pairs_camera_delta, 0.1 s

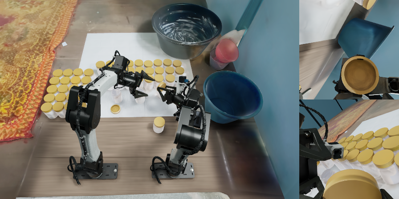R 67 -58 905, -70 -57 43, 61 -18 77, 56. L -2 -63 902, 89 24 40, 39 -84 -38, 85. Camera 891, 3 -55 -83

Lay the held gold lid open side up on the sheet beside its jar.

R: position x=+0 y=+0 z=+0 rotation rx=+0.1 ry=+0.0 rz=+0.0 grip=-41 | L: position x=+10 y=-13 z=-9 rotation rx=+4.2 ry=+3.4 rz=-0.3 grip=+1
